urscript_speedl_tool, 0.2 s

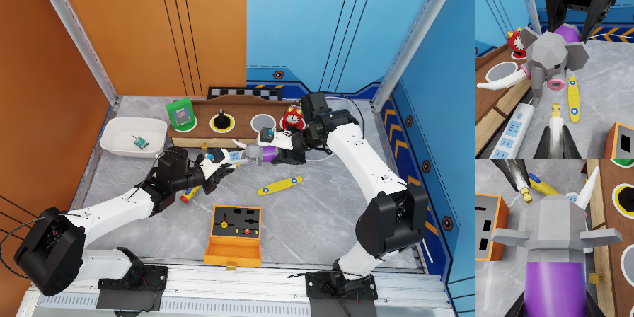R 98 695 458, -61 78 16, 3 -17 98, 47. L -37 715 421, 84 33 43, 40 15 -90, 12. Camera 905, -1 84 54, 100 2 0

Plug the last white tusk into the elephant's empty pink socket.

speedl(in_tool([0.000, 0.000, 0.000, 0.00, 0.00, 0.00]), a=5) # right
rq_move(255) # right
speedl(in_tool([0.005, -0.005, 0.031, -0.01, 0.08, -0.01]), a=5) # left
rq_move(255) # left
